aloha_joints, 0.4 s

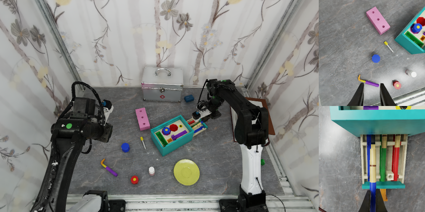R joints 9 130 116 -78 -14 -110, 415 -192 86, -11 23 -97, 87 49 2, 9. L joints -4 62 74 -71 10 12, 243 267 263, 49 -17 -85, -33 -94 0, 25. Camera -127 59 881, 63 -1 -78, -1 -100 0
[-0.067, 1.086, 1.291, -1.235, 0.169, 0.209, 0.26, 0.164, 2.269, 2.031, -1.369, -0.239, -1.924, 0.10]

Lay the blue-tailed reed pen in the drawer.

[-0.067, 1.086, 1.291, -1.235, 0.169, 0.209, 0.26, 0.167, 2.277, 2.034, -1.376, -0.201, -1.927, 0.00]
